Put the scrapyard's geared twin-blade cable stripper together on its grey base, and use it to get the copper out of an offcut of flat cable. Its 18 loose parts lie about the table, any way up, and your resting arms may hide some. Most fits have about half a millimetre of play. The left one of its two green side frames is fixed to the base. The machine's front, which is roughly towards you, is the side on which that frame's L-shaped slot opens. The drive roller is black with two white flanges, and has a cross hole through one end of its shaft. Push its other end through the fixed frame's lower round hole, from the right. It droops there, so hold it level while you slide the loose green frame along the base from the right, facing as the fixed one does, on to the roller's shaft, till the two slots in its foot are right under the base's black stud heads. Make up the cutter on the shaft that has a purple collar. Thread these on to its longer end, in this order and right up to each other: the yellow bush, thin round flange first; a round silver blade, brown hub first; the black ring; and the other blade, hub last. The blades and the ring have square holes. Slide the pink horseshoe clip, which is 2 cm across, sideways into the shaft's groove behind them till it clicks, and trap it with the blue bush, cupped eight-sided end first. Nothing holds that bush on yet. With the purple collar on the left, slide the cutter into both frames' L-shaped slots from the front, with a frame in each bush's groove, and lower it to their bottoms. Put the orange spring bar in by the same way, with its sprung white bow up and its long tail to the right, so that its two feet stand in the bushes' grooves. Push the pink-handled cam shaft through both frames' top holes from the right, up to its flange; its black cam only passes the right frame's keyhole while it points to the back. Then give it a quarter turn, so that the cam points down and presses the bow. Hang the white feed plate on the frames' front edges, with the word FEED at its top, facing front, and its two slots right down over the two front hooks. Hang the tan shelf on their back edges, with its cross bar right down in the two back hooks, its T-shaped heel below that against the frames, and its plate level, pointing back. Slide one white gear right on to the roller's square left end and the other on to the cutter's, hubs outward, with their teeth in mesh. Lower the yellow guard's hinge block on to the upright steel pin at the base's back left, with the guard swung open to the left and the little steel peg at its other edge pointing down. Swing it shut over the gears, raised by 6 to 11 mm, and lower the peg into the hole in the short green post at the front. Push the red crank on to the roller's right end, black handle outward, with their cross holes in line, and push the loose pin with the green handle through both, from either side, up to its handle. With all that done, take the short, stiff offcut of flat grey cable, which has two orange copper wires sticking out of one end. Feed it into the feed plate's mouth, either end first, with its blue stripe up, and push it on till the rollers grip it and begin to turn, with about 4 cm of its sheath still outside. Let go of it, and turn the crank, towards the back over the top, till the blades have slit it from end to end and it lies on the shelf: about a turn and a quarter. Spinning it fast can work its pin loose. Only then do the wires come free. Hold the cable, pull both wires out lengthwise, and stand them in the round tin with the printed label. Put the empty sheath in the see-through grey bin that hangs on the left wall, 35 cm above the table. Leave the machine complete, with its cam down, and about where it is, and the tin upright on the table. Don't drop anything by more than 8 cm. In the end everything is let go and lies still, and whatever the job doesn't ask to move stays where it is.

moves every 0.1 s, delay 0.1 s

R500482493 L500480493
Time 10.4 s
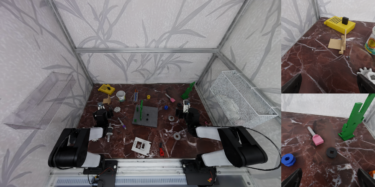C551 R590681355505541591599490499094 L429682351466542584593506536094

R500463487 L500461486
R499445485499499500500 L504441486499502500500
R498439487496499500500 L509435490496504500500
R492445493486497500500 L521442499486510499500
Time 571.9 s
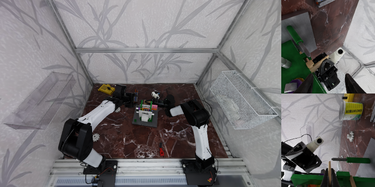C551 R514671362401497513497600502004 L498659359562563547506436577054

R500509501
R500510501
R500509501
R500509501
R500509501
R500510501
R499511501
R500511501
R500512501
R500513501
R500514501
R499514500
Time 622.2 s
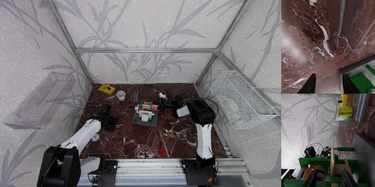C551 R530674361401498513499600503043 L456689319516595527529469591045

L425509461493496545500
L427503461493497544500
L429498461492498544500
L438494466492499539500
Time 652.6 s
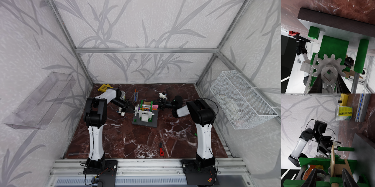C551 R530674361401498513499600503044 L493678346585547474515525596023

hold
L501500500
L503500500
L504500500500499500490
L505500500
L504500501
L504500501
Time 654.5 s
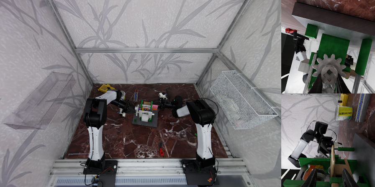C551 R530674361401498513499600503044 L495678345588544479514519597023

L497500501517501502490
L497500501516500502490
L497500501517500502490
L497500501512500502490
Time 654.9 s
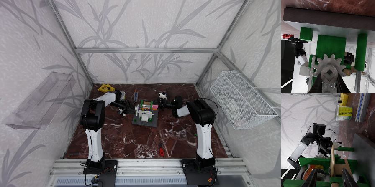C551 R530674361401498513499600503044 L495678345588544484514507599023

L497500502508500503490
L497500502505500503490
L497500502505500503490
L497500502505500503490
L497500502505500503490
L497500502505500503490
L497500502505500503490
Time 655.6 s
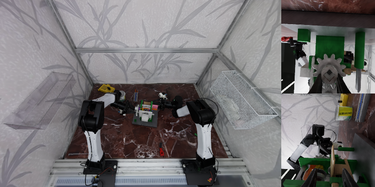C551 R530674361401498513499600503044 L495678345588544486514504599023

L497500502505500503490
L497500502504500503490
L498500502503500503490
L498500502502500503490
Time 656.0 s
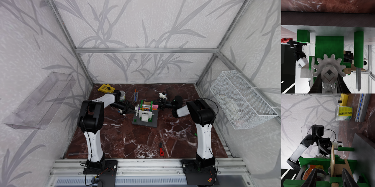C551 R530674361401498513499600503044 L495678345588545487514502599023

L498500502502500502490
L498500502502500502490
L498500502502500502490
L499500501503501502490
L500500500504501501490
L501500500504501501490
L503499500505501501490
L504499499505501501490
L505499499505502501490
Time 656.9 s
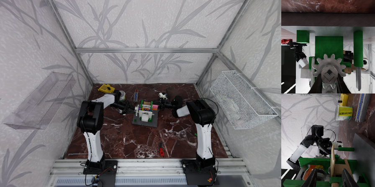C551 R530674361401498513499600503044 L495678345588546488514499599023

L506499499503502501490
L507499499
L507499499500501501490
L507499499
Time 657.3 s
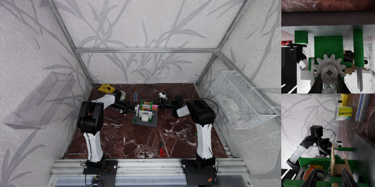C551 R530674361401498513499600503044 L496678345588546488514498599023

L507499499
L506499499
L506499500
L506499499
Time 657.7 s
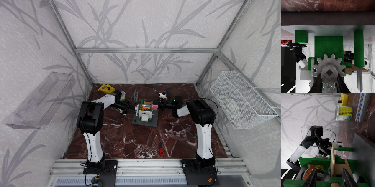C551 R530674361401498513499600503044 L496678345588547488514499599023

L506499500
L506499499
L506499499
L506499499
L506499499
L506499499
L506499500
L506499500
L506499500
L506499500
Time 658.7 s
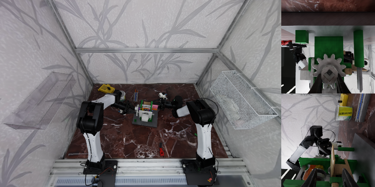C551 R530674361401498513499600503044 L496678345587547488514499599023

L503499500499501500490
L500499500496502500490
L499499500496502500490
L498499501493502499490
L498500500490501498490
L498500500487500498490
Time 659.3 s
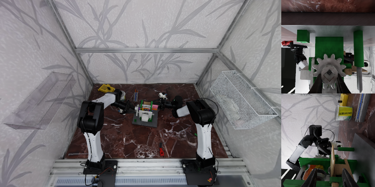C551 R530674361401498513499600503044 L496678345585550485515503599023

L498500500485500498490
L498500500488500498490
L498500500491500497490
L498500500494499497490
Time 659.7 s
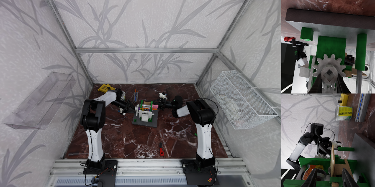C551 R530674361401498513499600503044 L496678345585550481516511598023

L498500500495499497490
L498500500495499497490
L498500500495499497490
L498500500495499497490
L498500500495499497490
L498500500495499497490
L498500500495499497490
L498500500495499497490
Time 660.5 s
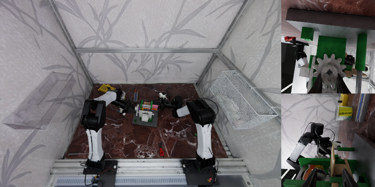C551 R530674361401498513499600503044 L496678345585549480516513598023

L498499500496499497490
L498499500498499497490
L498499500
L498499500
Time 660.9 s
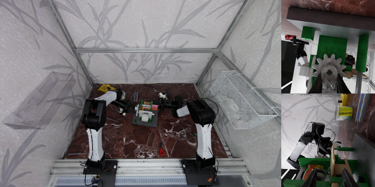C551 R530674361401498513499600503044 L496678345585548479516514598023

L499499500
L500499499
L502499499500499498490
L503499499
L504499499502500497490
L505499499502500498490
L506499499501500499490
L507499499500500499490
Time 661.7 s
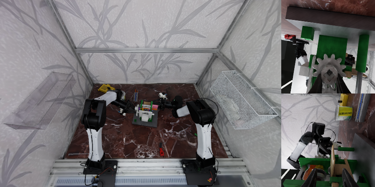C551 R530674361401498513499600503044 L496678345586547480516514598023

L507499499
L507499499
L507499499
L507499499
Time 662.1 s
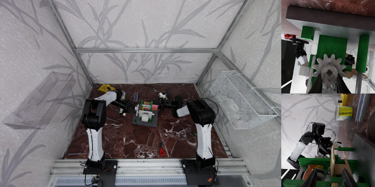C551 R530674361401498513499600503044 L496678345586547480515515598023

L506499499
L507499499
L506499499
L506499499
L506499499
L506499499
L507499499
L506499499
L506499499
L504499499501500500490
L502499500
L500499500
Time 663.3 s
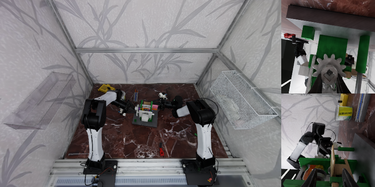C551 R530674361401498513499600503044 L496678345586546480514516598023

L498499500
L496499501
L493499501501500501490
L494499501
L494499501
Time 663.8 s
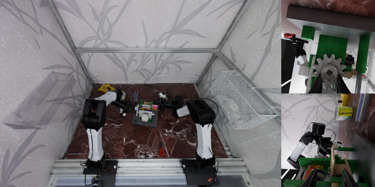C551 R530674361401498513499600503044 L496678345586546480515515598023

L494499501
L494499501
L494499501
L494499501
L494500501
L495500500
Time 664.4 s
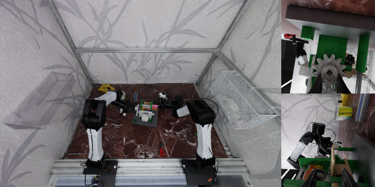C551 R530674361401498513499600503044 L496678345586547480515514598023

L497500499
L497500499
L497500499
L497500499
L497500499
L497500499
L497500499
L497500499
L497500499
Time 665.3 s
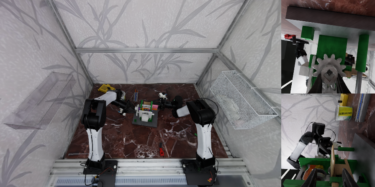C551 R530674361401498513499600503044 L496678345586547480515514598023

L498500499
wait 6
L499500500
L498500501
L498500501
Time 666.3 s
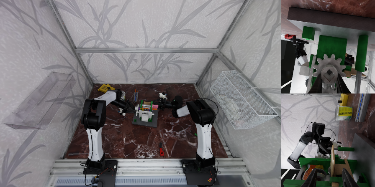C551 R530674361401498513499600503044 L495678345585548480515515598023

hold
L500500500496499500490
L501500500493499500490
L501500500490499500490
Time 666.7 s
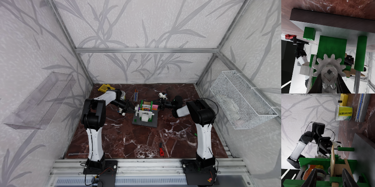C551 R530674361401498513499600503044 L495678345585548479515517597023

L501500500489499501490
L501500500491499500490
L501500500495499500490
L501500500497499500490
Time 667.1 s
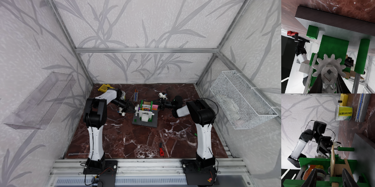C551 R530674361401498513499600503044 L495678345585547475514525596023

hold
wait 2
L502500500
L504500500
L505500500
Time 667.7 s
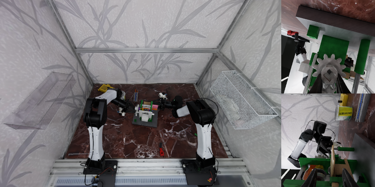C551 R530674361401498513499600503044 L495678345585547475514526596023

L506500500
L507500499
L508500500
L508500500
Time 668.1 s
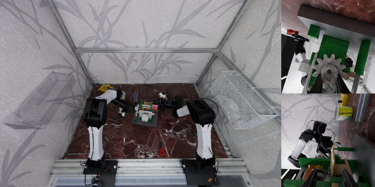C551 R530674361401498513499600503044 L495678345585547475512528595023

L509500500
L509500500
L509500500502501498490
L509500500503502498490
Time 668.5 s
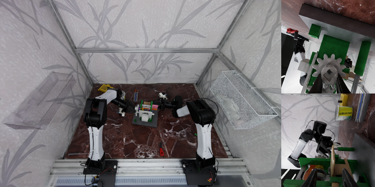C551 R530674361401498513499600503044 L495678345585547475511530595023

L509500500503502498490
L509500500503502498490
L509500500503502498490
L509500500503502498490
L509500500503502498490
L509500500503502498490
L507500501503501498490
L504500501
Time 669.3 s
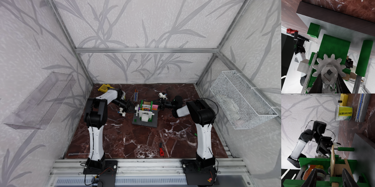C551 R530674361401498513499600503044 L497678345585547475513528595023

hold
hold
hold
L501500501
L503500500500500499490
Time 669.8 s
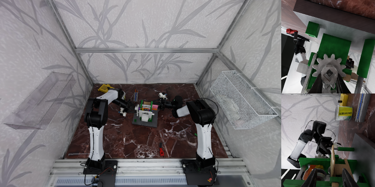C551 R530674361401498513499600503044 L497678345585546475513528595023

L504500500
L504500500
L504500500
L504500500
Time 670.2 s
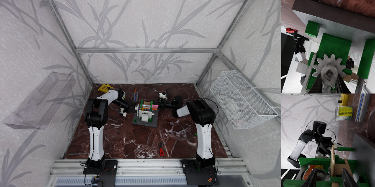C551 R530674361401498513499600503044 L497678345585546475513529595023

L504500500
L504500500
L504500500
L504500500
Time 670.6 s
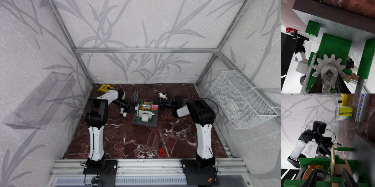C551 R530674361401498513499600503044 L497678345585546475513529595023

L503500500
L503500500
L503500500
L503500500
L503500500
L503499500
L503499500
L503500500
L503500500
L501500499500501500524
L500501499498500501524
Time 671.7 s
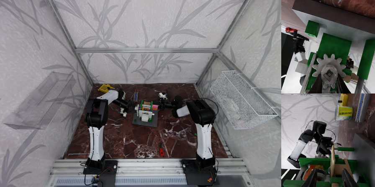C551 R530674361401498513499600503044 L498678345585545474513529595037

L499502499498500502516
L496503500
L496503500
L496503500
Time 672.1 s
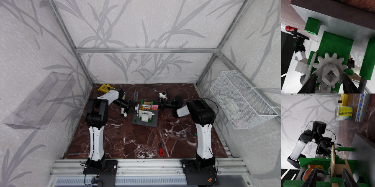C551 R530674361401498513499600503044 L499678345586545474513530595045

L496503500
L496503500
L496503500
L496503500
L496503500
L496503500
L496503500
L496503500
L496503500
R504501501509503498465 L485497503500500503500
R508502502518507496465 L473492507
R513504503527510493483 L464493512511503505506
R517501506533513490500 L456499517520504508506
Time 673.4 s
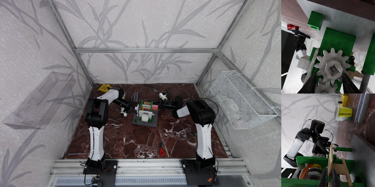C551 R531677360401500515502599513008 L498673345586544473515527595047

R520498508538514488500 L450509520528505512500
R521497508540515486500 L448513522535507515500
R521501507540514483500 L448510525540509518500
R521505506539513481500 L447508528543509520500
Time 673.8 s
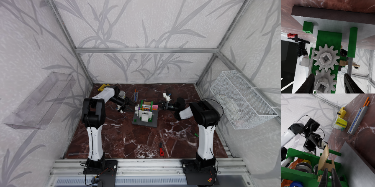C551 R537678361405505530519585549008 L488673350583554483520500598050

R521506505538512479500 L444509532544508522500
R522507503537511477500 L442510534543508524500
R520509500536509476500 L439508537543507526500
R519510498536507474500 L437505539543506528500
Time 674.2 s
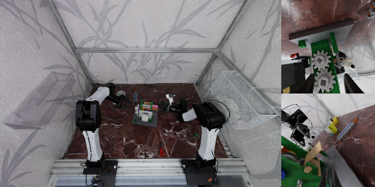C551 R542680361409511540537562569008 L480672356576565497529471591050

R514512494536504474500 L433501540542506530500
R510512490536502474500 L431497543542505532500
R501512485536499475500 L429498547541505534500
R492511480536496475500 L429500549540504535500
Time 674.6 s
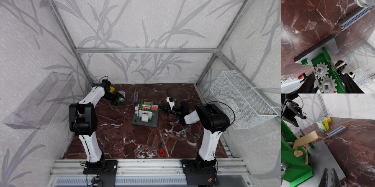C551 R545684357414518547550525583008 L470670363564575516542448574050

R483508474536492476500 L429506554538504536500
R476504469537488477500 L429510560538503538500
R476502468537486479500 L429513566538503540500
R478502469537486481500 L428517570537502541500
